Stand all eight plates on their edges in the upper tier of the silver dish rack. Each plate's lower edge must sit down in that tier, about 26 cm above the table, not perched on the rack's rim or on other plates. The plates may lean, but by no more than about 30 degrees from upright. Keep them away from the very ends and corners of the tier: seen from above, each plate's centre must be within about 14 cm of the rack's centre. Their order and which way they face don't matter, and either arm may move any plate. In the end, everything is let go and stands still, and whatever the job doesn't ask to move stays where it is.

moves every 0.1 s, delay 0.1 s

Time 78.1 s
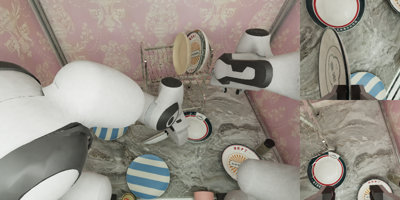C550 R589648383506600502597495475042e581551272 L519672347503599490552490415006e455551281

R496554480499502507505 L510452500493498492495
R497548482499502506500 L510456500494499492495
R497550481499501506500 L510450500495497492495
R497550482499501506500 L509446500496495492495
R498545483499501505500 L509450499497495492495
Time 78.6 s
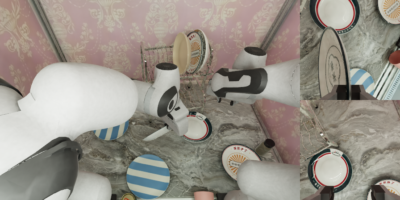C550 R586662379498600504595504470045e583550276 L518660349508598482554481418006e452551274

R498545482498501505500 L509446499498494492495
R498546482499500505500 L508444498498493492495
R498543483499500504500 L509446497498492493495
R499543483499500504505 L508443498498491493495
R498543483499500504505 L509441498498489493495
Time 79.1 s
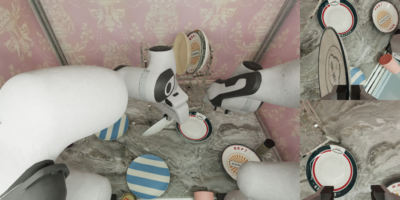C550 R583674377491599505594510467046e586550284 L517646350514597480559476423006e450552266

R499540484499500503500 L509443498498489493495
R500540484499499502500 L509441498499488493495
R500539485498499502500 L508439499499488492495
R500537486 L508440499499488492495
R501535487 L507439500499488492495
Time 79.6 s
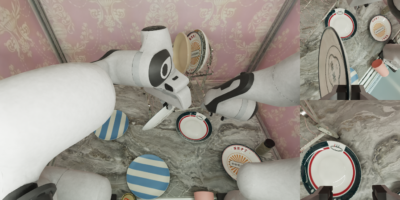C550 R581685375487599506593515465048e589551295 L516629351519596482568474432006e448553259

R501534488 L507438501499487493495
R501532490 L507438502499487493495
R500529491 L507437505499487493495
R500526492 L507437507499487492495
R500524493 L507436508499487492495
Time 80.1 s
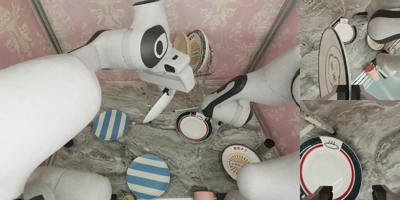C550 R581694374487599506592515464048e590553305 L515612353525596486577471442006e446554255

R501518493 L508437511498487492495
R501514493 L509437512499487492495
R501510493 L510437514499487492495
R502508493 L510451510498491493495
R502507493 L511452514498491493495
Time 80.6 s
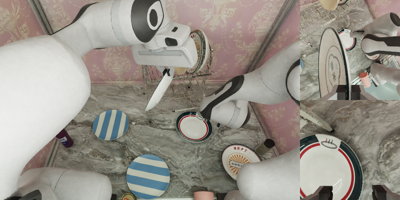C550 R580697374486599505592515464048e591555310 L514594358530595492584469455006e447554255

R502507493 L513452519498490492495
R502507493 L515448525497489492495
R502506493 L514456521497492492495
R502504494 L516457526497492492495
R501501496 L518458531497491492495
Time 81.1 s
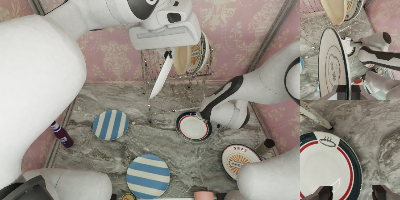C550 R580699373486599504593515466048e592555311 L515582364534594497588467465006e448553258

R501499497 L519455536497489492495
R501498499 L518462530498492493495
R500497499 L520467535499491494495
R500497500 L522471540499489494495
R500497500 L524472546500487494495
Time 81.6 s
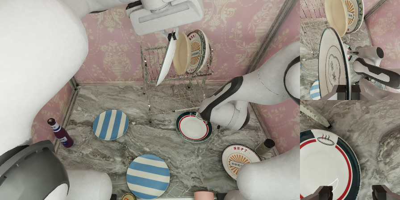C550 R581700373486599504593514466048e592555312 L518573374539592501589462477006e449551268

R500497500 L525480551501486494495
R500497500 L526489553501486495495
R500497500 L526495552501486495495
R500497500 L526502550501488495495
R500497500 L525506548501488494495
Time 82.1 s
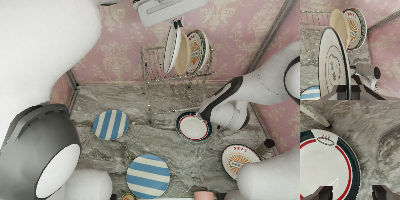C550 R581700373486599504593514466048e592555312 L524572390542590509591459492006e450550280

R500497499 L523508544501489494495
R500498499 L522510542502490495495
R500498499 L522511542502491495495
L521508538501492496495
L521510539501493496495
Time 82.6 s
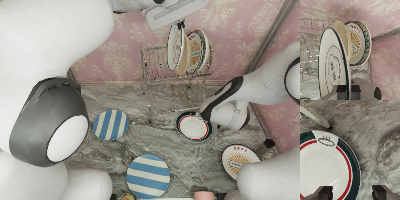C550 R581699373487599505593514466048e592555311 L529581405542589516590457503006e451551291

L520510539501494496495
L519508535501496495495
L518507531500497496495
L517505527500498496495
L517502524501498496495
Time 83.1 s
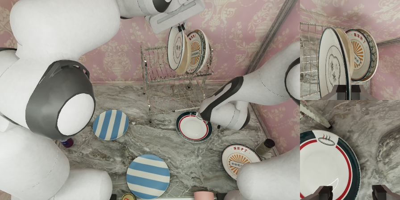C550 R581699373487599505593514467048e591555311 L531589416542589519589456508006e451553301

L517500521501499496495
L517498517501499497495
L517497514501499497495
L516496514501499497495
L516496513501499497495
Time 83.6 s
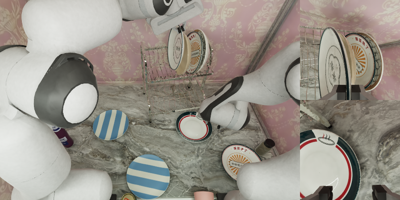C550 R581699372487599504593514467048e591555311 L532593421543588519589455508006e451555307

L515496514501499497495
L515497514501498497495
L515495512501498497495
L515493510500499497495
L514492508500499497495
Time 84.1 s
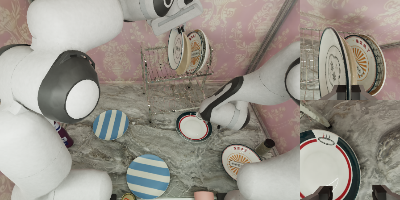C550 R581699372487599504593514466048e591555311 L533595423543588519589455508006e451556309

L514491507501499497495
L513491506501499497495
L513491505501499497495
L511492505
L508495505
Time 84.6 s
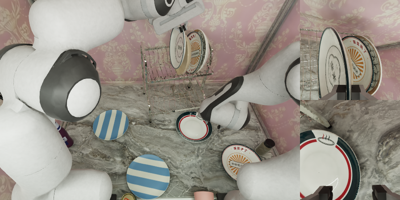C550 R581699372487599504593514466048e591555311 L535594424544588519588454508006e452556310

L503498504
L501499503
hold
hold
L499500498
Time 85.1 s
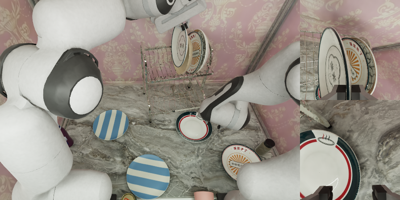C550 R581699372487599504593514466048e592555311 L536593425545587520588452508006e452557312

L499500498
L499500498
L499500498
L499500498
L499500498
L499500498
L499500498
L499500498
L499500498
L499500498
L499500498
L499500498
R500506500 L499505498
R499512501 L498509497500499501495
R499520502 L498515497
R499527503 L498519497
R498533504 L498521498
R497535504 L498521498500499500495
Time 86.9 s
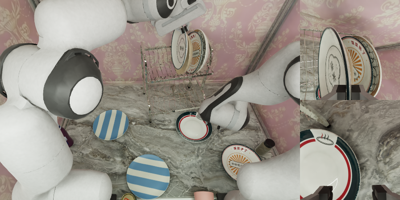C550 R581701372487599504593514466048e592556313 L536597425545587520588453509006e452557312

R498530504 L498515498
R498527504 L497513498
R499523504 L496511498
R500521504 L496510498
R500517503 L496508498
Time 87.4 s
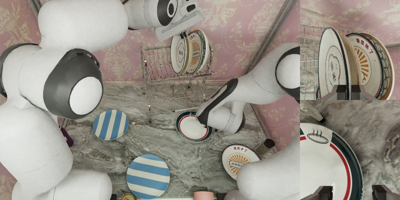C550 R580708373486599504593514465048e594560322 L536602425544588520588453510006e452557312

R501517502 L495507498
R501518501 L493507497
R501518501 L493506497
R501518501 L493506497
R501517501 L493505497
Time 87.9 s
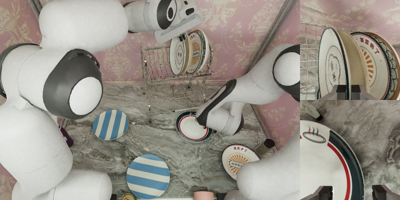C550 R579710373486599504592514465048e595562325 L535605425543588520588454511006e452557312

R501515502 L494503497
R501513502 L495503497
R501512502 L496503497
R501511502 L496503497
R502510501 L496503497
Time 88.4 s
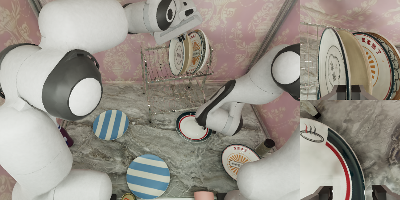C550 R579712373486599504592514465048e595563327 L535606425543588521588454511006e452556311

R501510501 L496503497
R501508500 L497503498
R500504501 L497503498
L498503498
R500498501 L499503498
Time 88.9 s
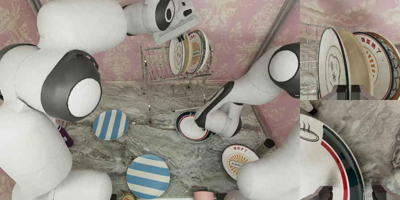C550 R579715373486599504593514467048e596565330 L534605424545587521588453509006e452556310

R500497500 L500503499
R501497499 L500503499
R501497499 L500503499
R501497499 L501503499
R501497499 L501503499
R501497499 L501503499
R500497499 L501503499
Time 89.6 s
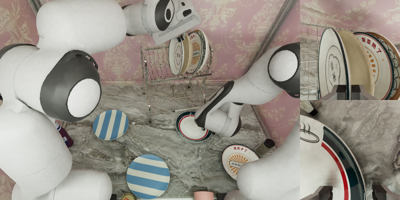C550 R579715373486599504593514466048e596566330 L534605424545587521588453509006e452556310

R500497499 L500503499
R500497499 L500503499
R500497499 L500503499
R500497499 L500503499
R500498498 L500503499
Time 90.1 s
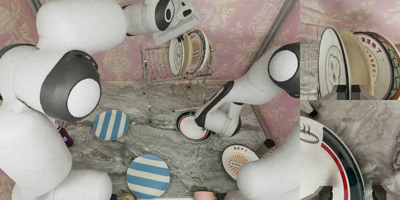C550 R580715373486599504593514466048e596566330 L534605424545587521588452509006e452556310

R500498498 L500503499
R500499497 L500503499
R500500497 L500503499
R500500497 L500503499
R500500498 L500503499
L500503499
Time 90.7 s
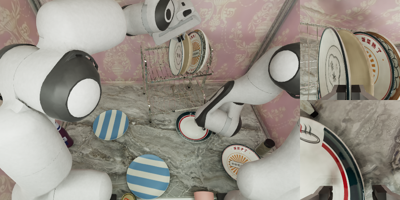C550 R580714373487599505593514466048e596565330 L534605424545587521588452509006e452556310

L500503499
L500503499
L500503499
R500500499501500500460 L500503499499500500515
R500500498501500500460 L500503499499500500515
R501492497501500500467 L497495498499500500514
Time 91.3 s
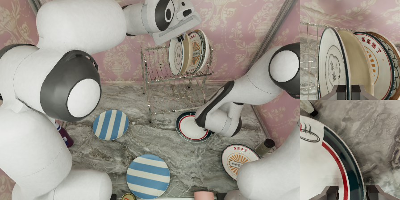C550 R579714373486599504593514466026e596565329 L534606424545587520588453509014e452556310

R502485497501500500482 L494483499
R503473495500500500482 L483466495501500501500
R503463493500501500483 L474452490
R504461491499501499484 L466452484501502502500
R505462490499501497486 L461457480501503504500
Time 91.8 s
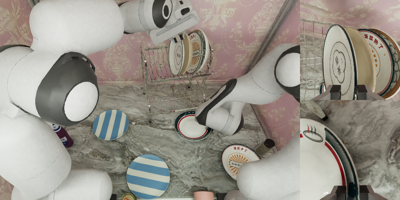C550 R579707373486599505593515468013e594560321 L530602421543588518589454510019e451555306

R505465490499502496488 L459466477500503505500
R504475492500501496489 L468477483501502503500
R503478493500501496490 L468489482501502503507
R503479494499501495491 L466497480500503504507
R504478494498501495492 L462502476500504505500
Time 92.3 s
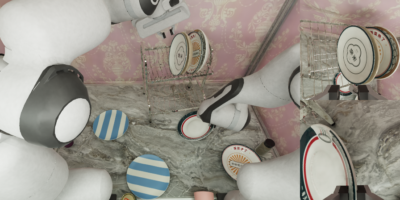C550 R579696370488599504593513467008e590553305 L517594413539591514591460506023e450551295

R504481496499501495492 L468499480501503504500
R504480497499500495492 L467500480501503504500
R504479496499500494493 L466502478501503504500
R504477496499500493493 L463505476501503504500
R504480497499501493494 L469502481502503503500
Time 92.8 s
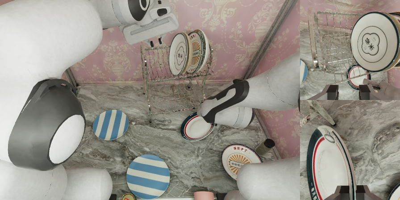C550 R578689369491600501594509467007e588551295 L505599404533594509594467502025e449550286

R504478498499501492494 L468504480502503504506
R503476499499501491494 L468507479502503504506
R502473500499500490494 L466510478501504505500
R503476502500500491494 L471507483502503504500
R504474505501501491494 L472510484502503505500
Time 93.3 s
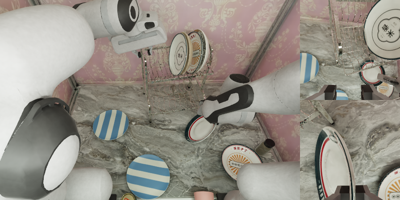C550 R578682366498600497594501467006e585550284 L494606396528596506596472499030e449550277

R504472506500501491494 L472514484503504505500
R505469507500501490494 L470519483503505507500
R505473508500501491494 L475514488503504506500
R505471509501501490494 L476517491504504507507
R505469509500501490494 L477520493505504508507
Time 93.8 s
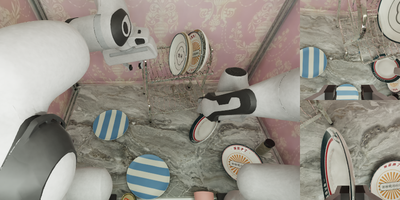C550 R577674364505600495594493467006e583551275 L485616388523597501597477494032e449551271

R504466509500501489494 L476526493505505509500
R505471510501501491494 L481517497505504507500
R504468510502500491494 L483519498505504507500
R504465509501500491494 L484522499505505507500
R503461508501500490494 L484527498505506508500
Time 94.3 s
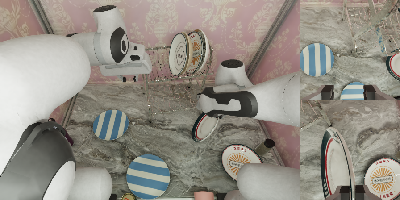C550 R577665363513599492594485468006e581552266 L478630383516599499598484489036e449551268

R500455507502499490494 L486532498505506508505
R498452506502499491494 L489534499505506509505
R497452505503498491494 L491533502505506508500
R495449504503497491494 L494534504505507508500
R493447503504497492494 L495536507504507508500
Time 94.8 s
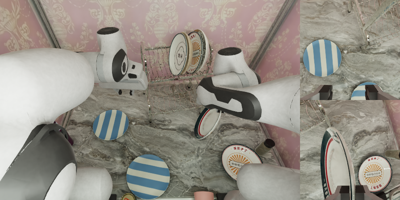C550 R575653362518598491593480470006e579554258 L473644379508600499598492484040e450551269

R494451503504497492494 L497533509504507507500
R493449502504497493494 L498534511503506506506
R494448502503496493494 L498535512503506506506
R494450502503496493494 L499533513503506506500
R494448503504495493494 L500533514503505505500
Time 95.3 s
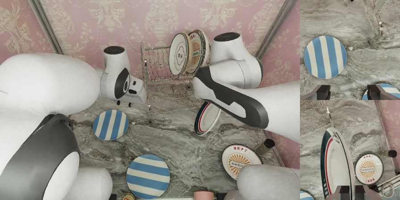C550 R569636359523597492593476474006e579558248 L469661375499600500597501477045e450550274

R494446504504495493494 L501533514504505505500
R494447504504495493494 L501532514504504505500
R493445505503495494494 L502531514504503504500
R492444506503495494494 L503531514503502504500
R491445507504495493494 L504530514503502503500
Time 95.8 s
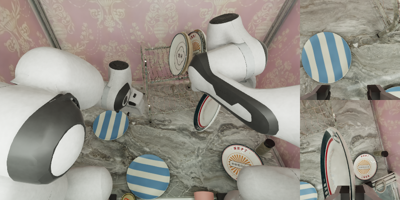C550 R564622357526596495594474479006e580560244 L467673374493600500595507471045e450550283

R490444509504495493494 L505530515504502503505
R488445511504496493494 L506530515504502502505
R487444512504496493494 L506530515504502501500
R486445515504496493494 L507529516503501500500
R485445518503495493494 L507528516503501500500
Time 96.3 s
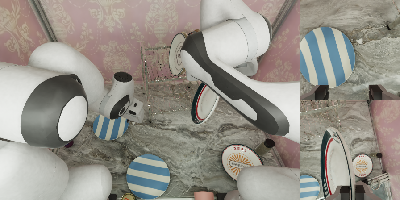C550 R557605355529596498594471484006e580560243 L465685373487599501594513467049e448551294

R484446522502496493494 L507527517503500499500
R490459524501497494494 L508519518503500498500
R488461529501498495494 L507517520503499498500
R487461532501498495494 L506517522503499498500
R484456534501498495494 L506518524504499498500
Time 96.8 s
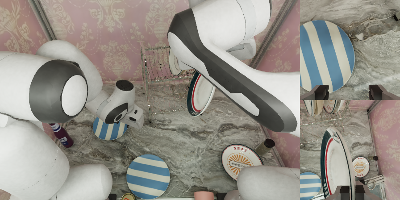C550 R549589355532595503594468490006e579559247 L464694371485599501593515465049e445553305

R489462532502499495494 L507515524504499497500
R487460535502499495494 L508515523503498497500
R485459537502500495494 L508515522503498498500
R481456539503499495494 L509515522503499498500
R486463537503501496494 L510512522503499498500
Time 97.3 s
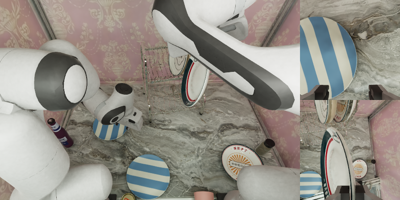C550 R541579358535593505594465495006e578556255 L463698372486599502593514466049e442555310

R485464541503501496494 L511508521503499498500
R485464545503501496494 L511505521504499498500
R482462550503500496494 L510503521504499499500
R487469545503501498494 L510502521504499499500
R488475552503500499494 L510502521504499499500
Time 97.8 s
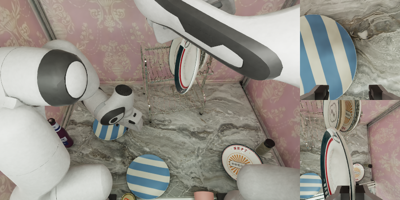C550 R532569364540591509592460500006e577553268 L463700372486599501593514466049e442557314

R490480560504500499494 L509502518503499499500
R490483565505499498494 L506502513
R493494568504499499494 L503502507
R497503570503500500494 L500501503
R502510569503501501494
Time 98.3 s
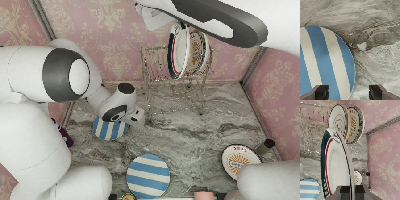C550 R526566379543589514590456506006e578551288 L465701378487599504593513467049e442558317

R504516567504501501494 L499498499
R504520565505500501494 L499497498
R504520561506500500494 L499497498
R504521560506500500494 L499497498
R505522560506500500494 L499497498
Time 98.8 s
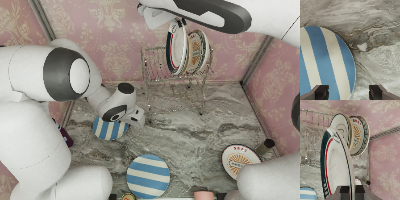C550 R527574395543589515589455510006e580553301 L465702378487599504594513467049e441559318

R505520556506501500494 L499497498
R507523557506501500494 L499497498
R508523557506502500494 L499497498
R508520553506502500494 L499497498
R508519549506503501494 L499497498
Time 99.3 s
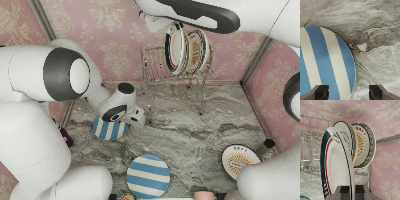C550 R527583405544588517588454512006e581555309 L465702378487599504594513467049e441558317

R507516545506503501494 L499498498
R507513542506503501494 L499498498
R507511539506503500494 L500499498
R506508537506504500494
R506507535506504500494
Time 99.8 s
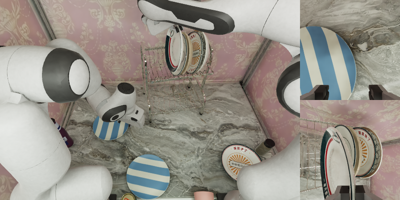C550 R528589412544588517588454513006e581557314 L465701377487599504593514467049e442558317

R506506534506504501494
R506506534506504501494
R507506534506504501494
R507506534506503500494
R506505532506503500494
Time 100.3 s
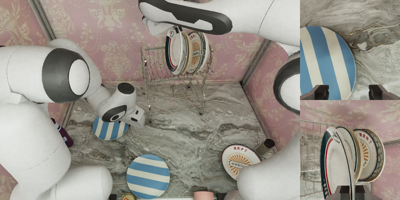C550 R529591415543588517588454513006e581558316 L465701377487599504593514467049e442558316

R505503530506503500494
R505501528506504500494
R505500527506504500494
R506500526506504500494
R506500526506504500494
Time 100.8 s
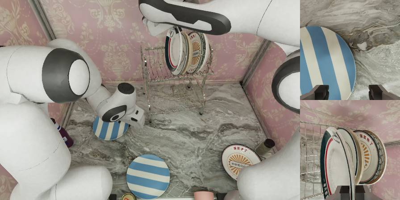C550 R529592417544588518588454512006e581559318 L465701377487599504593514467049e442558316

R505502523504503501494
R503502517503502501494
R501502510
R500499503
R499497498
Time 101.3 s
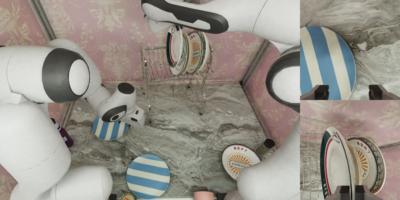C550 R530593424543588519589455508006e581561322 L465701377487599504593514467049e442558316

R500496496
R501497496
R503498497
R504498497
R504498497
R504498497
R504499497
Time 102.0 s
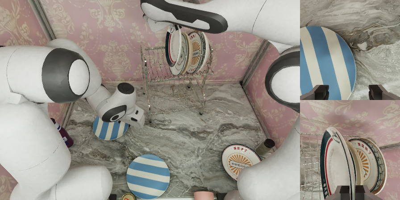C550 R529592424543588520589455508006e581561322 L465701377487599504593514467049e442558316

R504500497
R503501498
R503502498
R502502498
R501502499
